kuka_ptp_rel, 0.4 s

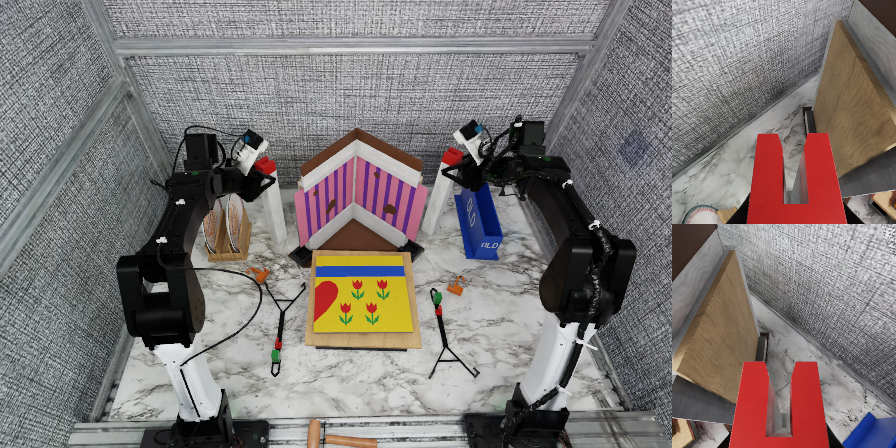R joints -4 115 108 -36 -43 -31, 535 -227 271, 59 65 -48, 74 -68 -1, 32. L joints 3 109 98 -29 39 27, 520 226 266, 63 -60 -50, -69 -72 -1, 32. Camera -151 66 873, 65 -1 -76, -2 -100 0

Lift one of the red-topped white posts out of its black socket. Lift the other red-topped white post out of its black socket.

R: PTP_REL {A1 0.01, A2 0.07, A3 0.08, A4 -0.01, A5 -0.06, A6 -0.07}
R: GRIP(19.9)
L: PTP_REL {A1 0.01, A2 -0.01, A3 0.02, A4 -0.05, A5 -0.01, A6 0.00}
L: GRIP(20.1)
